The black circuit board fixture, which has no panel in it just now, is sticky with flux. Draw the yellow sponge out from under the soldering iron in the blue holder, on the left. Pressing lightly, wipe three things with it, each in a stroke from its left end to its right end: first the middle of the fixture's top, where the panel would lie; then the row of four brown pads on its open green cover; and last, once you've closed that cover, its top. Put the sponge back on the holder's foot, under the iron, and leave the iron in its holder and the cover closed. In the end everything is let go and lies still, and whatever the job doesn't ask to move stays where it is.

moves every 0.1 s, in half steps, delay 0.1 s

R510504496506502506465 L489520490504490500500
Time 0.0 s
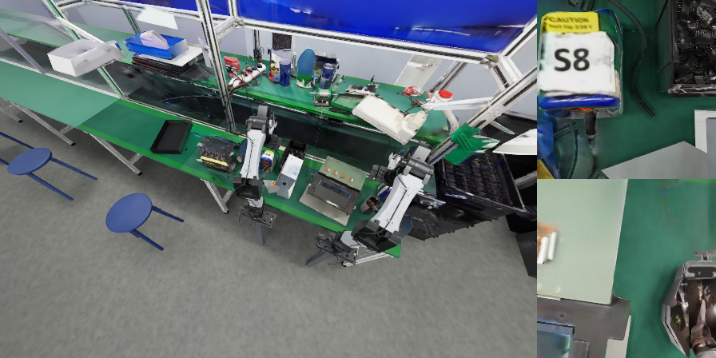C558 R623666350518588543591501459095 L497665404520588543591500459094

R518508496512502512465 L477542481509480499500
R524512493517502516483 L465556470516470499500
R520508497519500516500 L460546473527466498500
R507502503519494512500 L469522491528472497500
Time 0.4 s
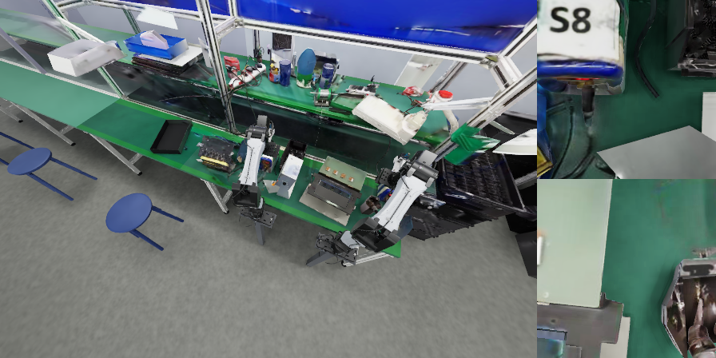C558 R627668348515588545589508455060 L494675398516589543594500466094

R503498505521494511500 L466524498529468498500
R505498504521494511500 L462534500528464499500
R506498501518496510500 L462538495523466500500
R507496503519494512500 L460534492525466499500
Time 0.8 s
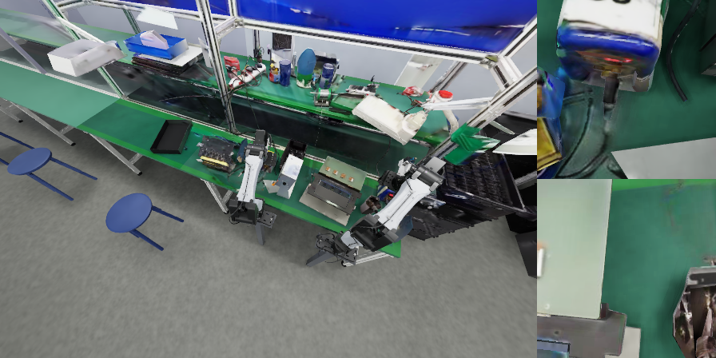C558 R631670347511585551587517454060 L489684393509584553598502480094

R507498503520494513500 L458534493529464498500
R507502503519496512500 L461534494525466499500
R508508505518496515500 L458536489525462499500
R509508504518494515500 L454536491528460499500
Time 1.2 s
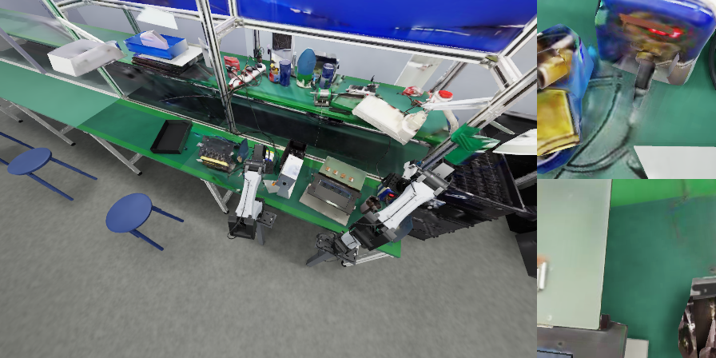C558 R633670346508581558586524454060 L484693388501579561600503495094

R509504504517494513500 L459538490525464499500
R509504504518494515500 L459542490523466500500
R506504506518494515500 L461542494525468499500
R508504505518496515500 L460548492523468500500
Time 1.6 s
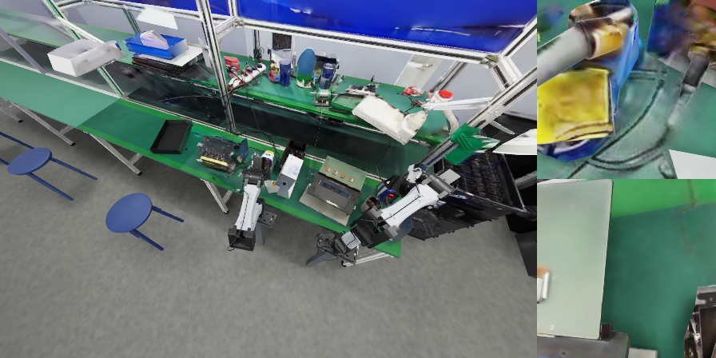C558 R637671345503577563583533455060 L478704384489573568599502513094

R508504505518496515500 L464554499519474500500
R507504503520496513500 L469550507516482499500
R505502504517496513500 L474544511514486501500
R500502504516496511500 L481530514514492501500
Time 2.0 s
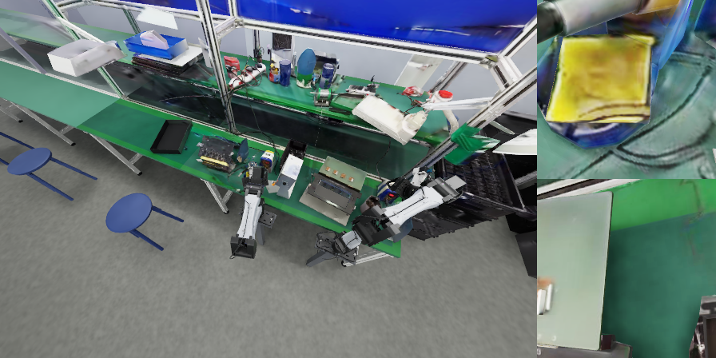C558 R640673344500573568580541456060 L473717382481570569597501525094

R497498507512494509500 L493510516514500501500
R498500504512496509500 L494506518513502502500
R499500503512496509500 L496506517510502501500
R499500503512496509500 L497510514508502502500
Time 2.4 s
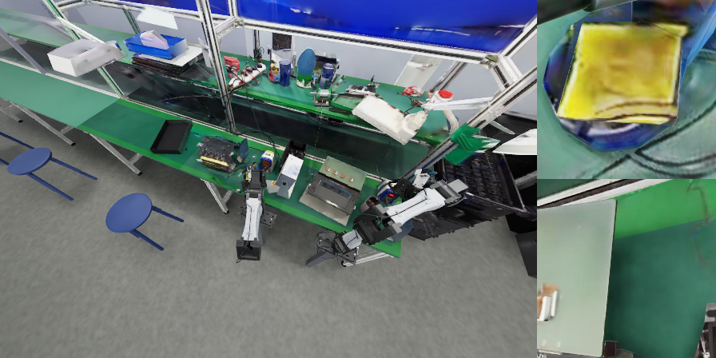C558 R641673344498570571579544458060 L471721383480569570596500527094

R498500504511496510500 L498508513508504502500
R498500504511496510500 L498504513508504502500
R498500504511496510500 L497502514508502502500
R497500502510496508500 L497502514508502502500
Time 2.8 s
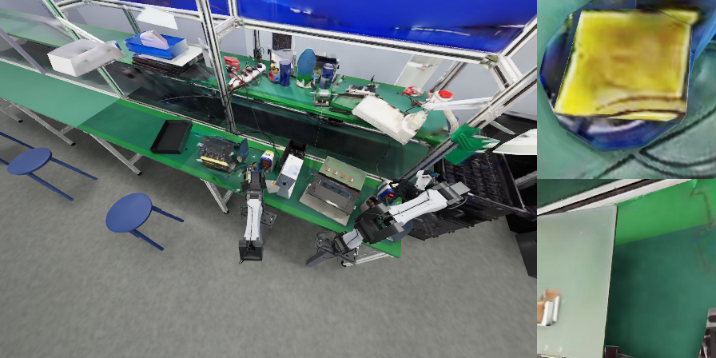C558 R642673344497568573578547459060 L471725383480569570596500527094

R495500503510496508500 L498502513508504502500
R493500504507496507500 L497498511508502502500
R492500502507496507500 L500490512508502502500
R492500502507498507500 L500488512508502502500
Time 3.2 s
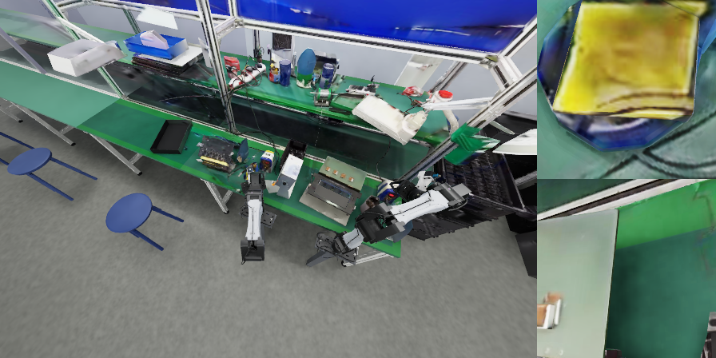C558 R643674344496567574578548460060 L470727384480569570596500527094

R490498504506498506500 L499488510508502502500
R490498504506498506500 L498488508507502500500
R492496502505498504500 L501490509506502501500
R494498501 L500490507506502501500
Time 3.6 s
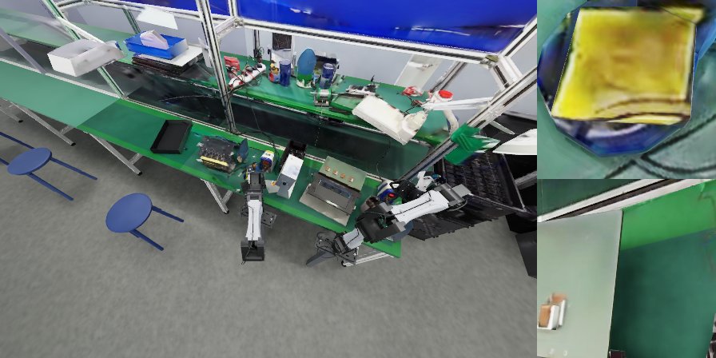C558 R642674344495566575577550461060 L470726384481568571596500526094

R496500500 L501494506
R494502499 L499496503
R496502498
hold
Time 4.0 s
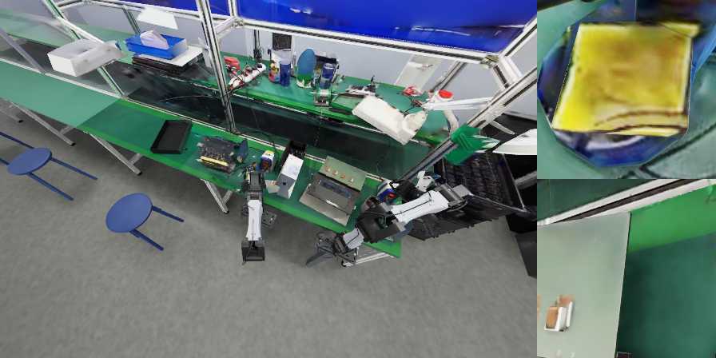C558 R642673345494565576577552462060 L470725385481566572597500526094

hold
hold
hold
L498506508
L497512518503500501500
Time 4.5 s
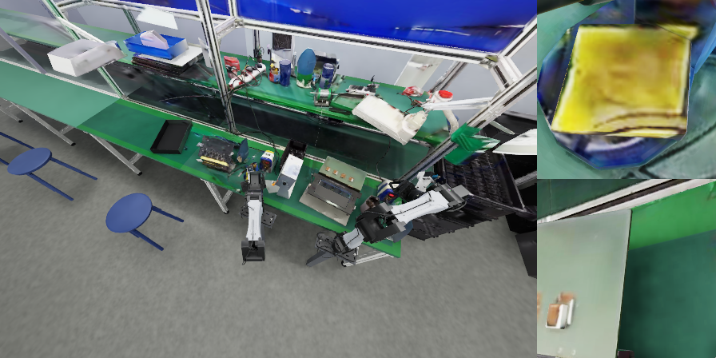C558 R642674345493565576577552462060 L470725385481566573597500526094

L495516526
L493516530504500502500
L492506533507500500500
L493502535510502501500
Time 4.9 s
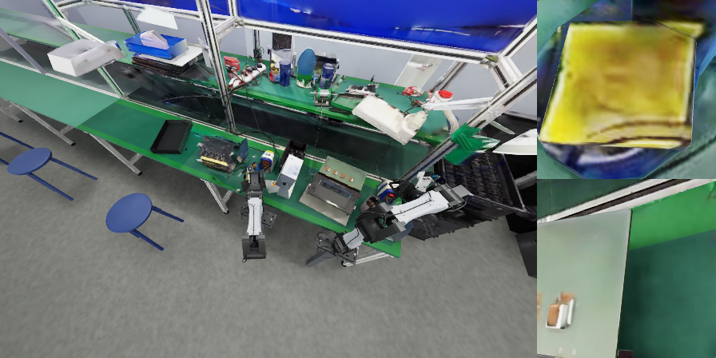C558 R642674345493565576577552462060 L470729388481567572597500525094

L493498535510502501500
L495500534510502501500
L497500533510502501500
L495500534510502501500
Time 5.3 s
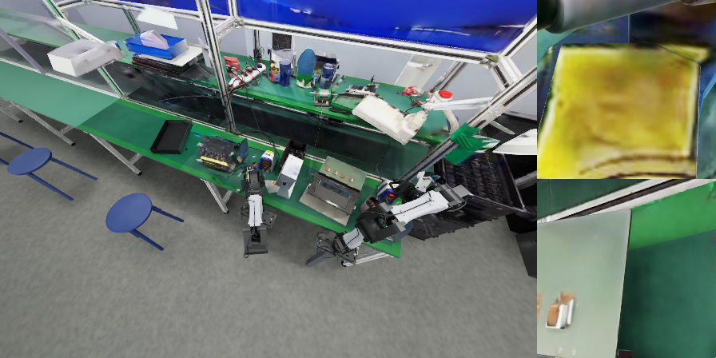C558 R642674345493565576577552462060 L469731392481565574597500524094

L494498532510500501500
L493496530508500502500
L493494530511500503500
L493494530511500503500
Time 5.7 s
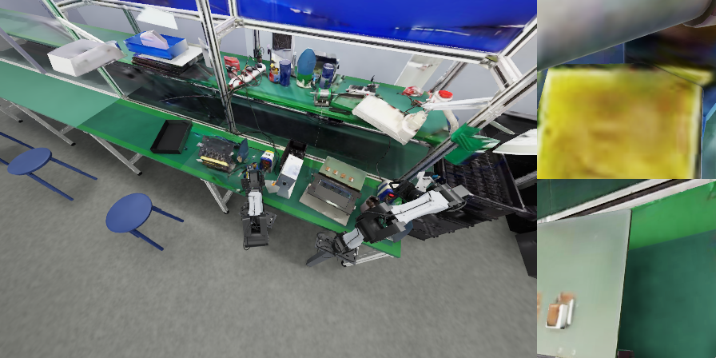C558 R642674345493565576577552462060 L469732395481564574597500524094

L492496529508500502500
L491496527508500502500
L492492529510500501500
L492492529510500501500
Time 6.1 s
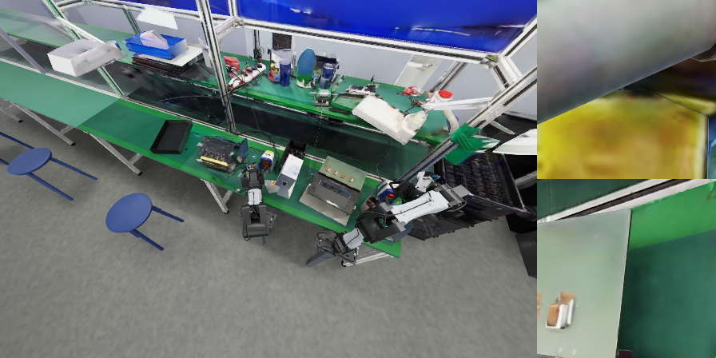C558 R642674345494565576577552462060 L468734399481563575597501524094

L492492529509500499500
L491494527507500500500
L493490523507500500500
L494488525508500502500
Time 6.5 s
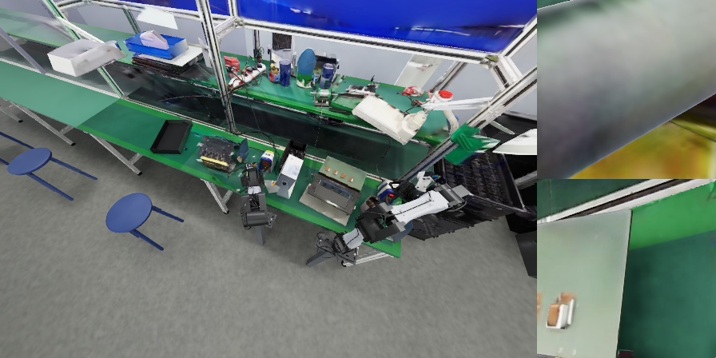C558 R642673345494565576577552462060 L467736400482563575597500523094

L492486526508500502500
L492490521507498500500
L492490521507498500500
L493492523507500500500
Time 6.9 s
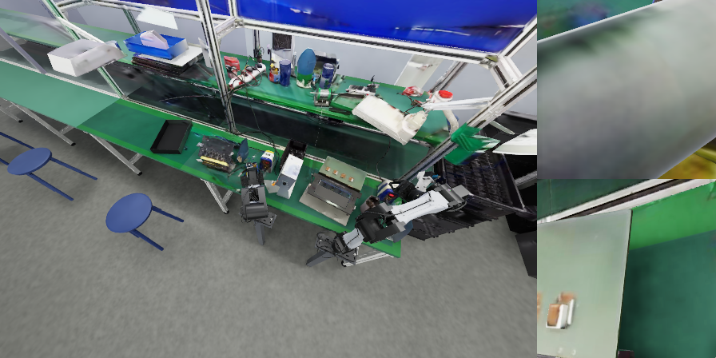C558 R642673345494565576577552462060 L467736403481562576597501523094

L494494518
L497494514
L499494510
L498496508
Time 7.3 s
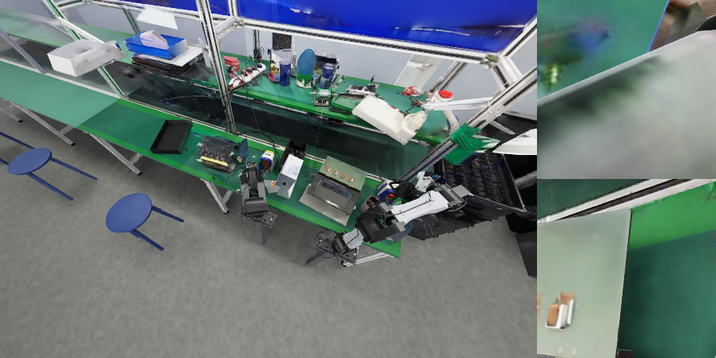C558 R642674345494565576577552462060 L466735404481560578597501523094

L497496507
L497496507
L497496507
L499496506
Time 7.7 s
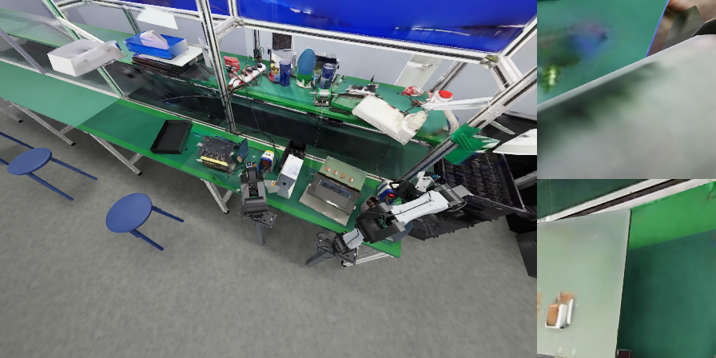C558 R642674344494565576577552462060 L466735404482560578597500523094

L498496504
L499496503
L499496503
hold
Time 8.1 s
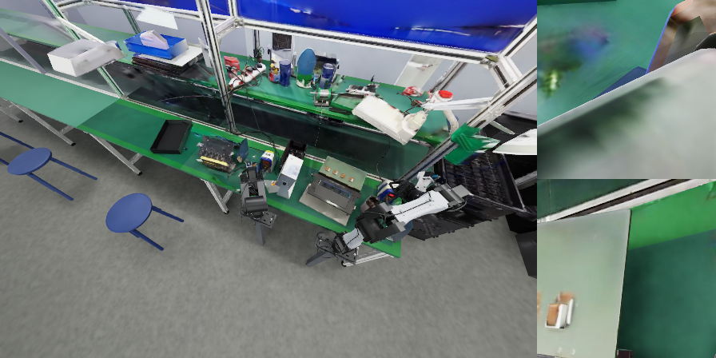C558 R642674344494565576577552462060 L466735405481560578597500523094

hold
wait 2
L499500498497498499495
L499500498497498499495
L502500499499500498491
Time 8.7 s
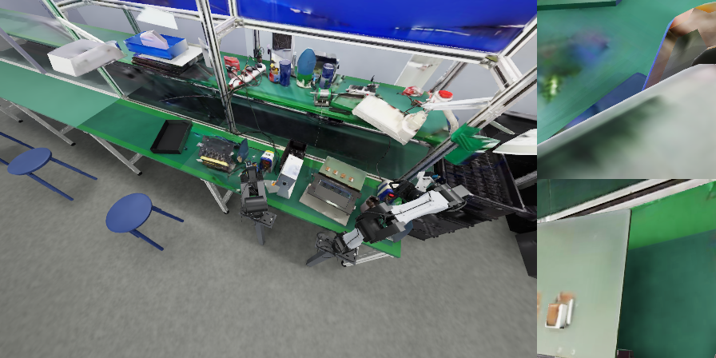C558 R642674344494565576577552462060 L466735405481560578597500523090

L501504497500500500491
L502504496497500499491
L502504496498500501491
L501504497500500500491
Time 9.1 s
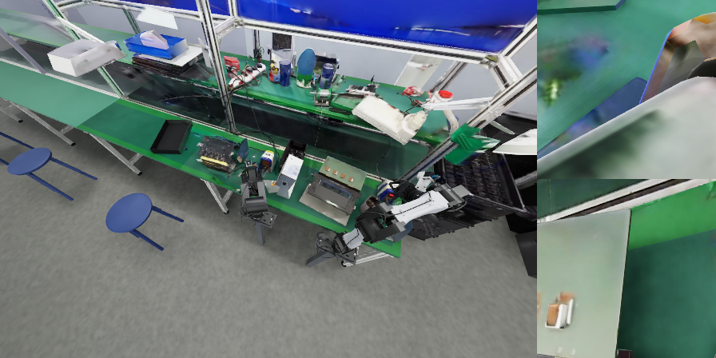C558 R642674344494565576577552462060 L466734405481560578597500523079

L499502498500498500491
L499502498500498500491
L499502498500498500491
L499502498500500500491
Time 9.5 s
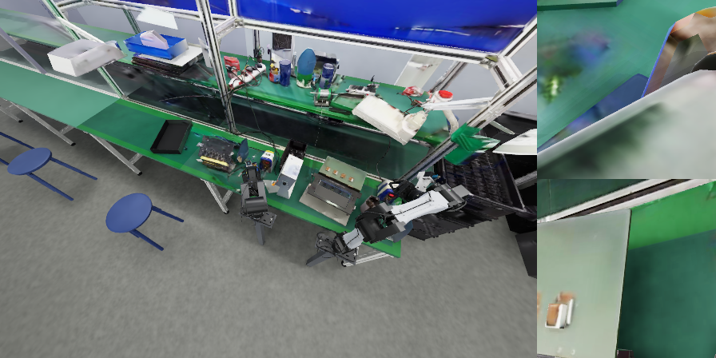C558 R642674344494565576577552462060 L466735405481560578597500523065

L499502498500500500491
L499502498500500500491
L501502497500500500491
L499502498500500500491
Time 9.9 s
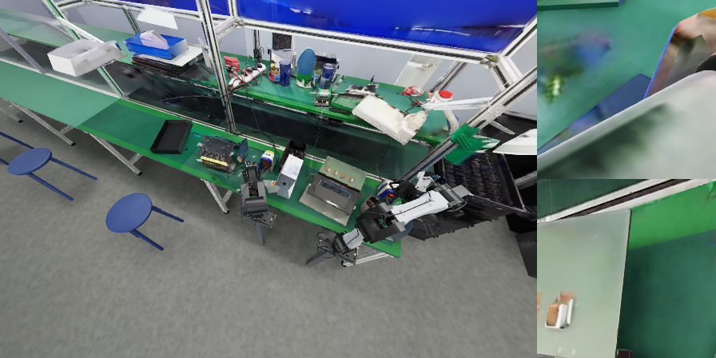C558 R642674344494565576577552462060 L466735405481560578597500524052

L499502498500500500491
L500502500500500500491
L502502499500500500491
L502502499500500500495
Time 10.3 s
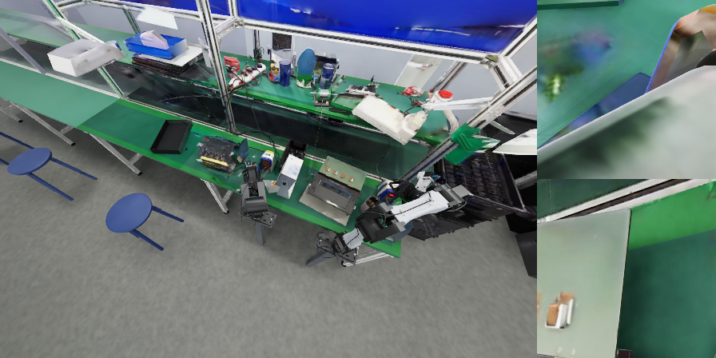C558 R642674344494565576577552462060 L466735405481560578597500524046

L500500500500500500495
L500500500500500500495
L500500500500500500506
hold
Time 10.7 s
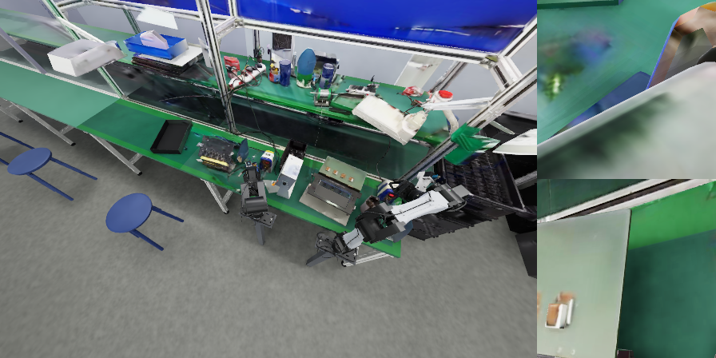C558 R642674344494565576577552462060 L466735405481560578597500524046

hold
L500496496
L500490493
L504488483
L507492477496500500500
L509502469492500498500
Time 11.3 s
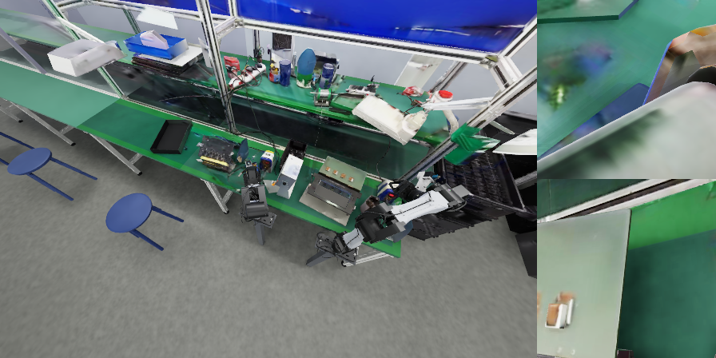C558 R642674344494565576577552462060 L466732405481557580597500524046

L510512463487500498500
L508516460486498497500
L510516459485498498500
L507514458485498498500
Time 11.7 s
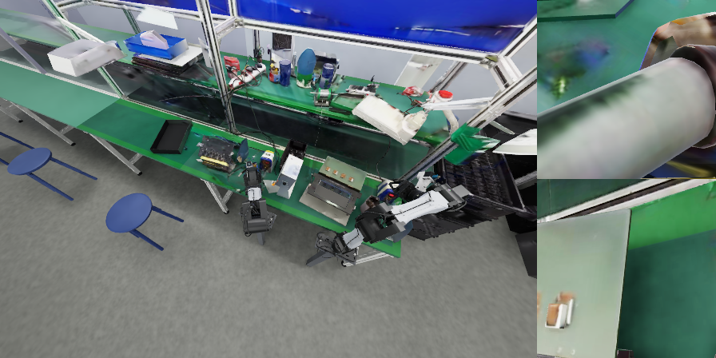C558 R642674344494565576577552462060 L467730401481557580597499523046

L506514456485498498500
L505510455485496498500
L507506454485498498500
L508500453483498499500
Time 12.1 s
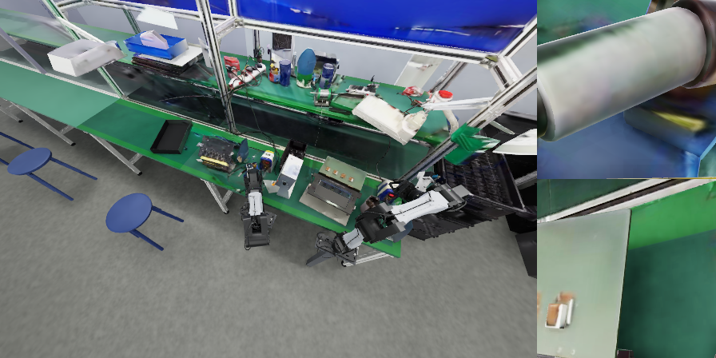C558 R642674344494565576577552462060 L469729396481559578597499524045

L506494452483496499500
L508480448485498498500
L508470444485498498500
L518440449490504499500
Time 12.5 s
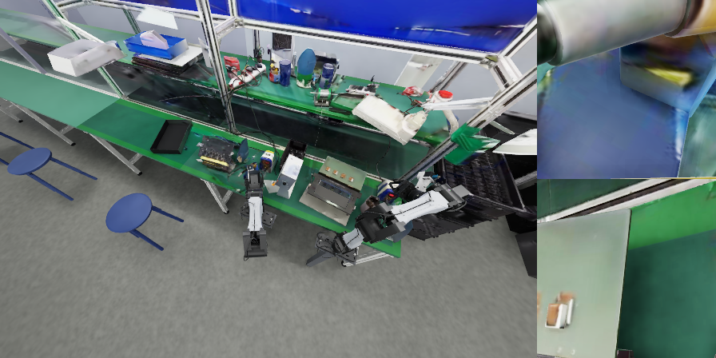C558 R642674344494565576577552462060 L470727391482561577597499524045

L529418456490510499500
L537394468494514501500
L537380477499516503500
L538378481499518503500
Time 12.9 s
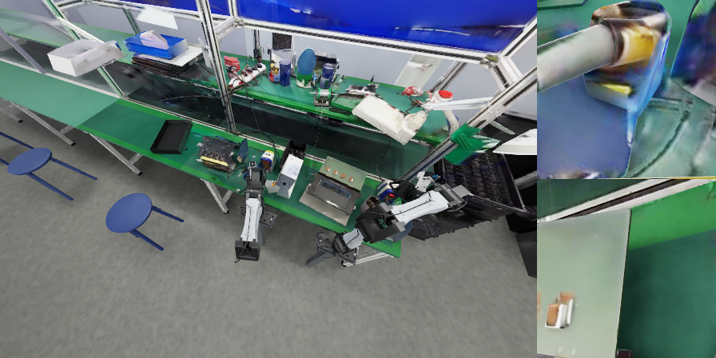C558 R642674344494565576577552462060 L478708387491560580599498513045

L536380482500516504500
L544380484500520504500
L552384485500522504500
L557390486498524504500
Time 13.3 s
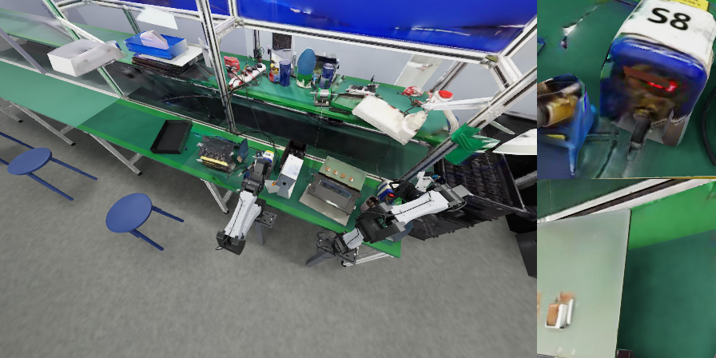C558 R642674344494565576577552462060 L487690386503558582600498497045

L562396486498524504500
L571406482496526505500
L579414479496528505500
L572438476499522506500
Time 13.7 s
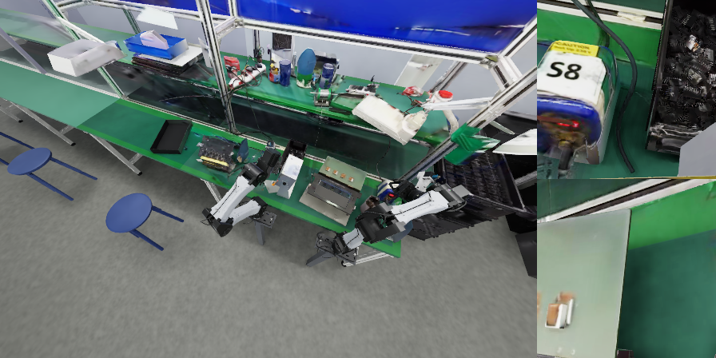C558 R642674344494565576577552462060 L502672385521558579597498476045

L564460477499516506500
L556474477500512504500
L529480487
L531486486503502501500
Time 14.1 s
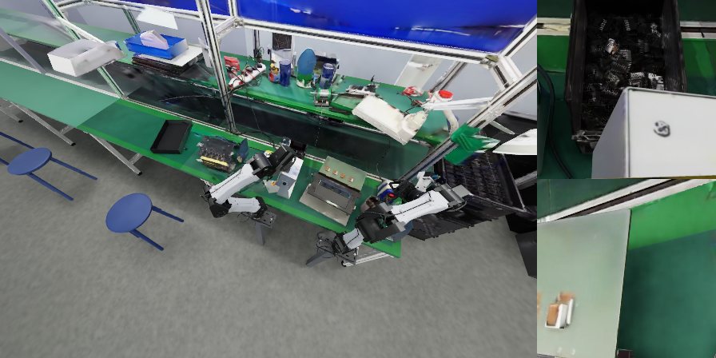C558 R642674344494565576577552462060 L517666381532560574592500460045

L540494480504502500500
L557496474506506499500
L542494484
L542494488507498496500
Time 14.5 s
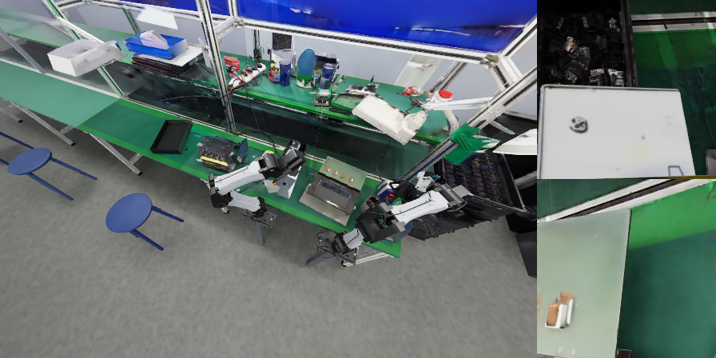C558 R642674344494565576577552462060 L527668376536561571588501453045

L550494486507498493500
L562496478507500493500
L547496485506500494500
L549498488507500493500
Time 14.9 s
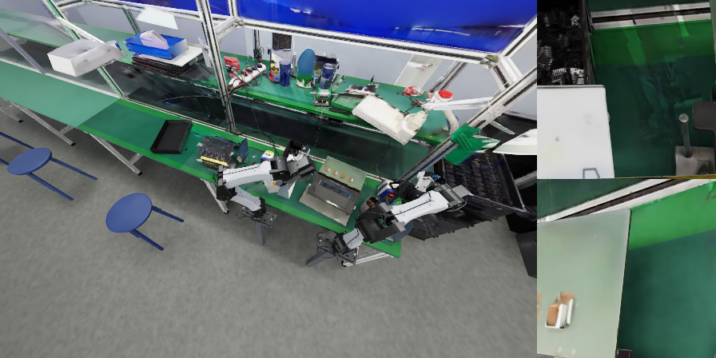C558 R642674344494565576577552462060 L537671372538561570586503450045

L553496486508500490500
L567506480507504493500
L553508486507502496500
L549518491506502494500
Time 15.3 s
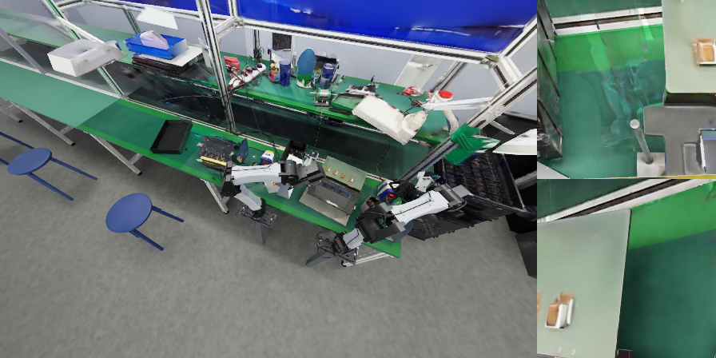C558 R642674344494565576577552462060 L547673368542559569584502447045

L548526494506504494500
L559540489507508496500
L558554495505510497500
L552562501505512497500
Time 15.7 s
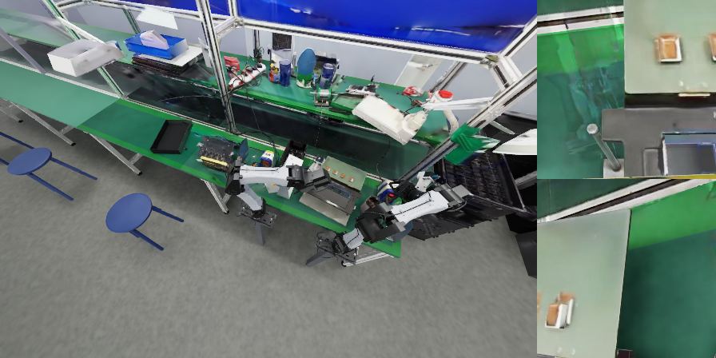C558 R642674344494565576577552462060 L556681366545558568583501444045

L544558506504514495500
L540558508503516493500
L533554512502514492500
L529548513501512494500
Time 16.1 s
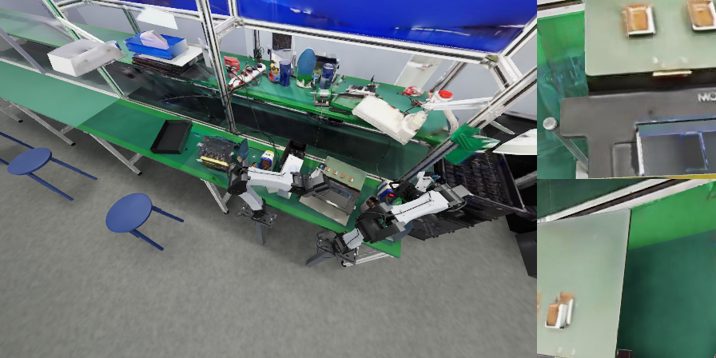C558 R642674344494565576577552462060 L560692366549557566580501439045

L529536508501512494500
L526526508501510494500
L520522506501510494500
L516518507502508496500
